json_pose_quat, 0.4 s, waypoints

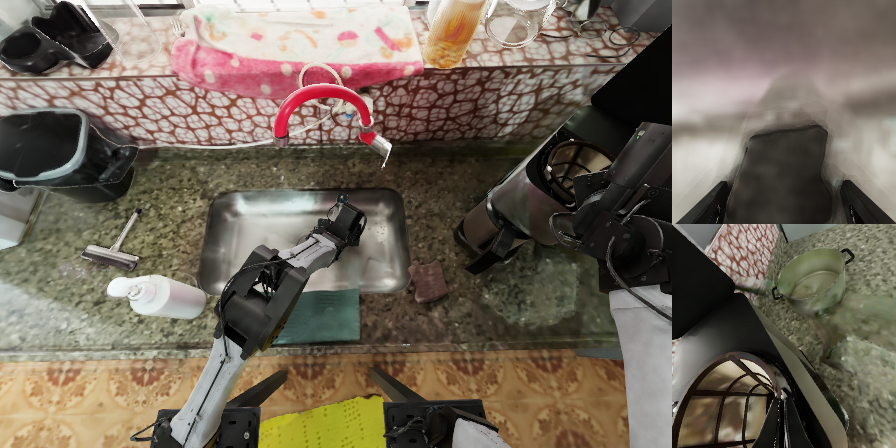R 354 -458 324, 43 -74 -53, -88 -20 -43, 5. L 494 -56 -107, 56 -10 -82, -17 -99 0, 82. Camera 172 -26 679, 39 -2 -92, -3 -100 1
{"right": {"position": [0.354, -0.458, 0.324], "rotation": [0.124, 0.616, -0.619, 0.471], "gripper": 0.005}, "left": {"position": [0.494, -0.056, -0.107], "rotation": [0.026, 0.952, -0.080, 0.295], "gripper": 0.082}}

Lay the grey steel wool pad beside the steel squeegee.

{"right": {"position": [0.353, -0.457, 0.323], "rotation": [0.118, 0.619, -0.618, 0.469], "gripper": 0.020}, "left": {"position": [0.489, -0.052, -0.114], "rotation": [0.021, 0.955, -0.078, 0.284], "gripper": 0.070}}
